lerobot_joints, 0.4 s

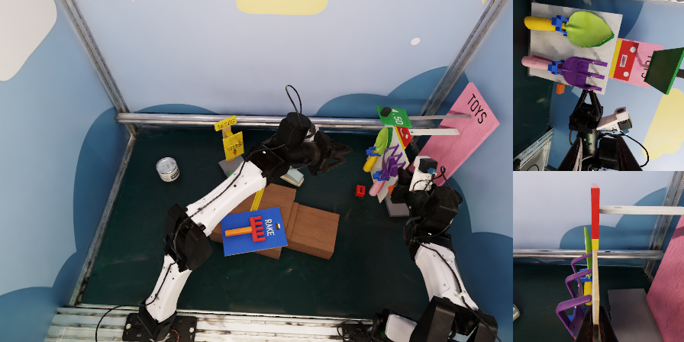R joints -18 71 39 22 -22 -3, 400 -366 243, 98 8 -17, 8 -100 -3, 4. L joints -42 127 128 -21 31 -89, 398 -184 319, 24 -92 -30, 23 -25 94, 33. Camera -100 17 963, 56 4 -83, 4 -100 -1
{"right_j1.pos": -17.9, "right_j2.pos": 71.0, "right_j3.pos": 38.7, "right_j4.pos": 21.8, "right_j5.pos": -22.2, "right_j6.pos": -2.9, "right_grip.pos": 4, "left_j1.pos": -41.7, "left_j2.pos": 126.6, "left_j3.pos": 128.3, "left_j4.pos": -21.1, "left_j5.pos": 31.0, "left_j6.pos": -89.0, "left_grip.pos": 33}

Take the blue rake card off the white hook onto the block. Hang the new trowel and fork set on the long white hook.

{"right_j1.pos": -20.0, "right_j2.pos": 71.9, "right_j3.pos": 39.7, "right_j4.pos": 22.6, "right_j5.pos": -24.3, "right_j6.pos": -2.9, "right_grip.pos": 0, "left_j1.pos": -41.7, "left_j2.pos": 126.6, "left_j3.pos": 128.3, "left_j4.pos": -21.1, "left_j5.pos": 31.0, "left_j6.pos": -89.0, "left_grip.pos": 34}
